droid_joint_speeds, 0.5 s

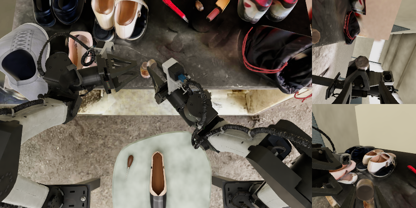R joints 43 107 36 71 6 5, 361 1 653, 80 60 -1, 59 -80 -9, 26. L joints -15 106 42 58 62 -100, 352 58 663, 21 -98 -4, 25 1 97, 41. Camera 110 4 1251, 24 -1 -97, -2 -100 1

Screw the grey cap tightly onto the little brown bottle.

[0.01, 0.02, 0.00, 0.03, 0.01, 0.00, 0.80, 0.00, -0.01, 0.00, -0.03, 0.00, 0.02, 0.55]
